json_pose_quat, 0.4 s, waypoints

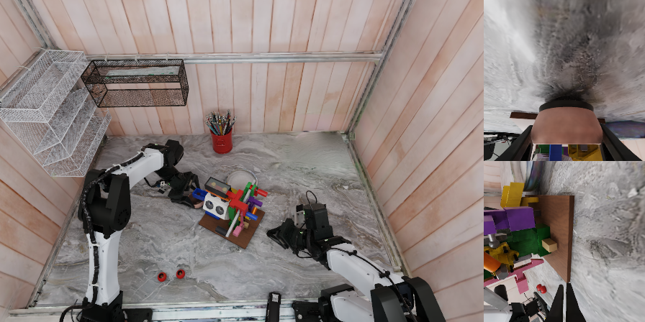R 230 -155 59, 41 70 -59, -29 -51 -81, 1. L 384 110 37, -14 -48 -87, 96 -28 0, 63. Camera -115 -55 858, 63 -1 -77, -3 -100 -1
{"right": {"position": [0.230, -0.155, 0.059], "rotation": [0.437, -0.861, 0.229, -0.123], "gripper": 0.001}, "left": {"position": [0.384, 0.110, 0.037], "rotation": [0.155, 0.771, 0.581, -0.208], "gripper": 0.063}}

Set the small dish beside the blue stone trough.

{"right": {"position": [0.230, -0.155, 0.060], "rotation": [0.438, -0.861, 0.228, -0.123]}, "left": {"position": [0.377, 0.099, 0.034], "rotation": [0.160, 0.769, 0.584, -0.204], "gripper": 0.053}}
